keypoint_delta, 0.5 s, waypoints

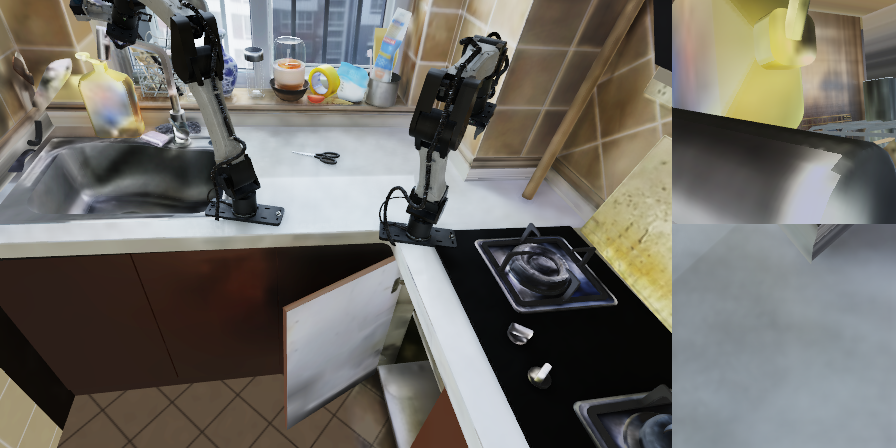R 390 453 934, 20 93 32, 85 0 -52, 49. L -564 352 1112, -51 74 44, -6 -54 84, 23. Camera 663, 5 65 75, 100 -8 0

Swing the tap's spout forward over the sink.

R535508461518504495502504461 L532496473473510454499506474
